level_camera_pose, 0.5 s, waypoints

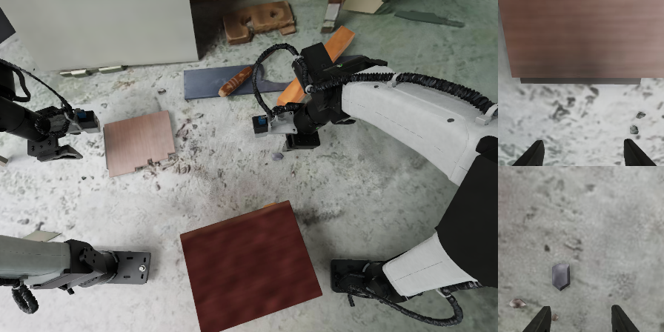R 82 536 217, -35 94 -4, -13 0 99, 48. L -441 532 207, 12 99 1, 27 -2 -96, 65. Camera 597, -1 96 27, 100 1 0
R520634304465594496487500599048 L390633302512599501527498404065

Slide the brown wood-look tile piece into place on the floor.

R517635299460591491480501598048
